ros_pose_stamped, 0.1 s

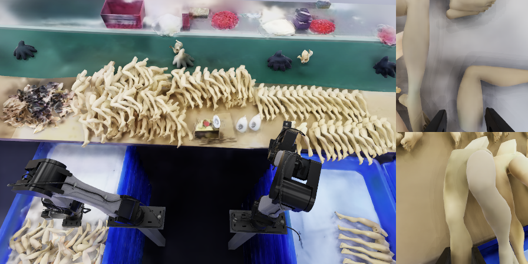R 317 -361 32, 61 -36 -71, -30 -93 21, 20. L 1 536 -146, -16 35 -92, 98 13 -12, 39. Camera -192 -5 951, 52 1 -85, 4 -100 1
right_pose: {position: {x: 0.3173, y: -0.3614, z: 0.0317}, orientation: {x: 0.918, y: -0.106, z: 0.349, w: 0.155}}
right_gripper: {position: 0.0197}
left_pose: {position: {x: 0.0012, y: 0.5362, z: -0.1458}, orientation: {x: -0.653, y: -0.731, z: -0.080, w: 0.182}}
left_gripper: {position: 0.0387}

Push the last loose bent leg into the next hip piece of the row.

right_pose: {position: {x: 0.3182, y: -0.3613, z: 0.0278}, orientation: {x: 0.921, y: -0.106, z: 0.342, w: 0.152}}
right_gripper: {position: 0.0000}
left_pose: {position: {x: 0.0033, y: 0.5438, z: -0.1508}, orientation: {x: -0.653, y: -0.732, z: -0.082, w: 0.178}}
left_gripper: {position: 0.0375}
